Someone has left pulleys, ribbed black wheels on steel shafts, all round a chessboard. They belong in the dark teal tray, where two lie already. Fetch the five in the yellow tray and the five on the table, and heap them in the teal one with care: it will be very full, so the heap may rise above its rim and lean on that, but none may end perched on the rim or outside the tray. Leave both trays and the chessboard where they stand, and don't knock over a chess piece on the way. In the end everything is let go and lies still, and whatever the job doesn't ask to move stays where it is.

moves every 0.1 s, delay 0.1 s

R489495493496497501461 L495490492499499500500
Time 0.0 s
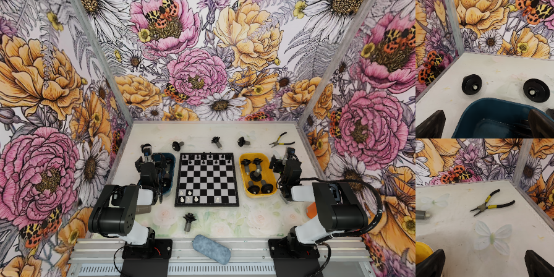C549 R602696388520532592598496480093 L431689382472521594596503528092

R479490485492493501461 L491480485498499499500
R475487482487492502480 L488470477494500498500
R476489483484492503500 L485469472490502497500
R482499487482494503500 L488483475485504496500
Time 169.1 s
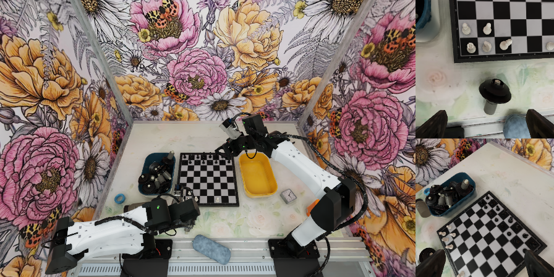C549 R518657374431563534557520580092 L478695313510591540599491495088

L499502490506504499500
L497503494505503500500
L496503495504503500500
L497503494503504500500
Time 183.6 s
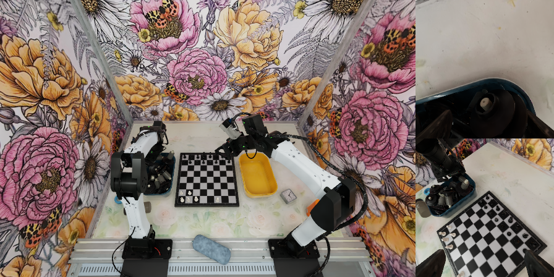C549 R518657374431563534557520580092 L427699383462592508528503596076

L520451473504511498500
L519454465506516497500
L516462458506520497516
L515469457506522497516
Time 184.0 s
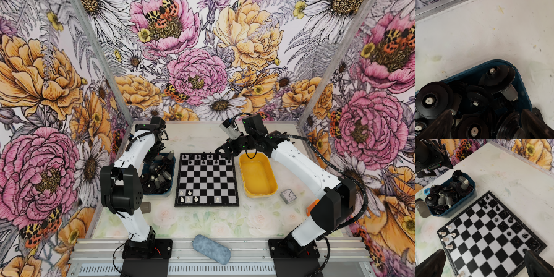C549 R518657374431563534557520580092 L432682374465592519538495592080

L516473463506524498509
L517475466507525498500
L518473465506523499500
L519470462504520499500
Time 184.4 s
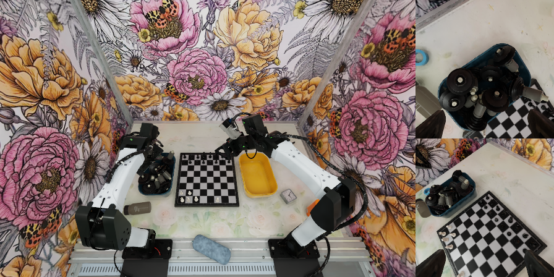C549 R518657374431563534557520580092 L436669358475589537558483580092

L515481475501514500500
L510496488498509501500
L506504501496505501500
L505506506497503500500
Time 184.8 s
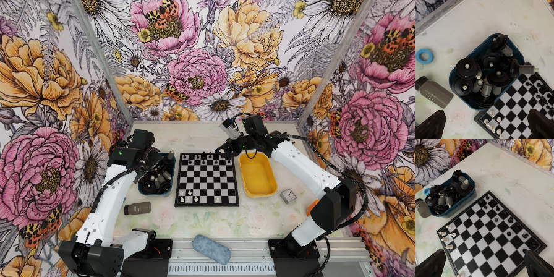C549 R518657374431563534557520580092 L438662350479588542566481573092

L505505508
L504503509
L504502508
L503499507
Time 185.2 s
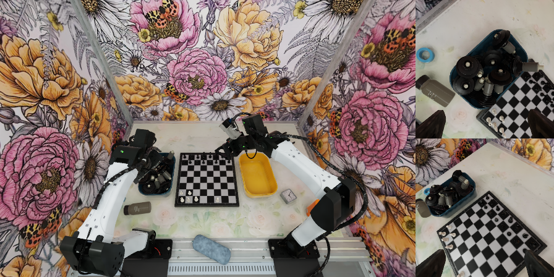C549 R518657374431563534557520580092 L439664350480590539567484572092

L502497505
L501497505
L500498504
L500499502
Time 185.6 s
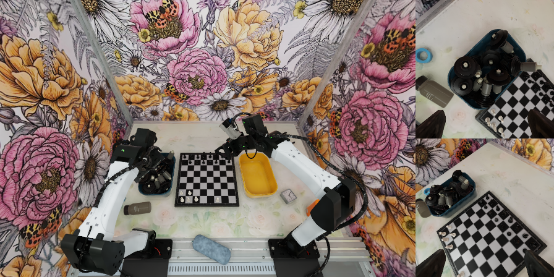C549 R518657374431563534557520580092 L439664351480589540568483572092

hold
hold
hold
hold
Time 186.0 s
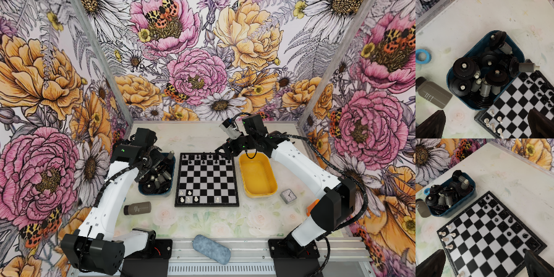C549 R518657374431563534557520580092 L440664352480589541568482572092

hold
hold
hold
hold
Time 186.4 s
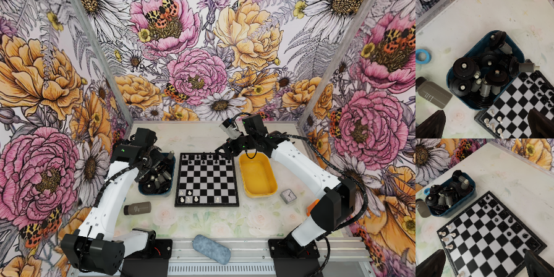C549 R518657374431563534557520580092 L440664352480589541568482572092

hold
hold
hold
hold
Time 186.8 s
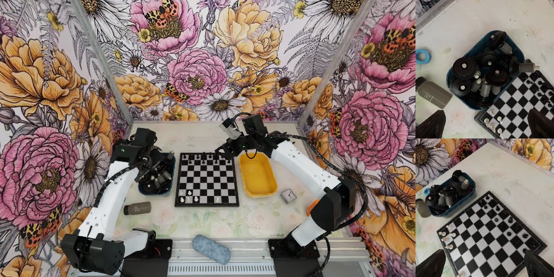C549 R518657374431563534557520580092 L440664352480589541568482572092

hold
hold
hold
hold
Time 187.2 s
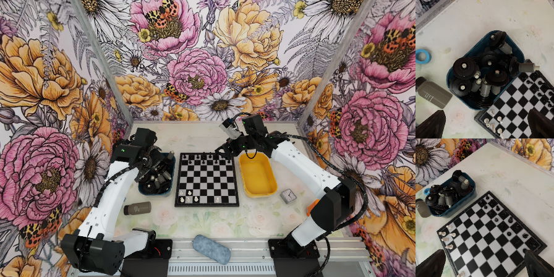C549 R518657374431563534557520580092 L440664352480589541568482572092

done
